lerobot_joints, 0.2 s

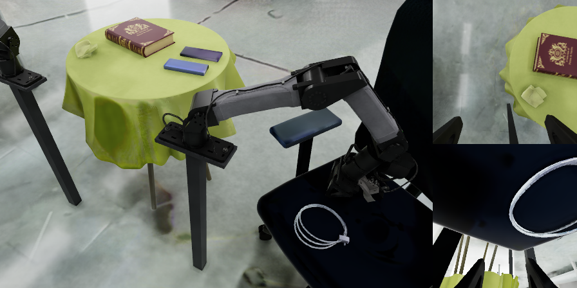R joints -69 160 115 -64 -5 14, 163 -718 -152, -2 35 -94, -100 -9 -1, 48. L joints 12 75 99 -84 7 11, 275 387 318, 50 -1 -87, -2 -100 0, 92. Camera -530 -669 608, 64 31 -70, 45 -89 2
{"right_j1.pos": -68.7, "right_j2.pos": 160.1, "right_j3.pos": 115.3, "right_j4.pos": -63.9, "right_j5.pos": -5.5, "right_j6.pos": 14.4, "right_grip.pos": 53, "left_j1.pos": 11.7, "left_j2.pos": 75.4, "left_j3.pos": 99.0, "left_j4.pos": -83.7, "left_j5.pos": 7.3, "left_j6.pos": 10.9, "left_grip.pos": 100}

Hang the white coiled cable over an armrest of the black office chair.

{"right_j1.pos": -69.4, "right_j2.pos": 162.7, "right_j3.pos": 116.7, "right_j4.pos": -62.7, "right_j5.pos": -4.2, "right_j6.pos": 12.8, "right_grip.pos": 51, "left_j1.pos": 11.7, "left_j2.pos": 75.4, "left_j3.pos": 99.0, "left_j4.pos": -83.7, "left_j5.pos": 7.3, "left_j6.pos": 10.9, "left_grip.pos": 100}
